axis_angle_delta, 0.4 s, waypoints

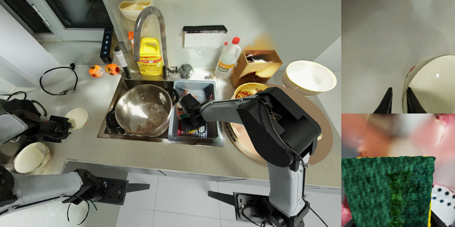R 338 -47 -71, 21 9 -97, 42 -91 1, 75. L 218 522 48, 30 21 -93, 95 -8 29, 22. Camera 47 3 578, 48 9 -87, 10 -99 -5

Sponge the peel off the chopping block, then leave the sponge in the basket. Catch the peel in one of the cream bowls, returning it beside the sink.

right position: 0.6 0.3 0.3; rotation: 0.45 -0.87 0.20 0.7; gripper: 5.5
left position: 0.1 0.0 0.0; rotation: 0.93 0.27 -0.26 0.9; gripper: 0.0
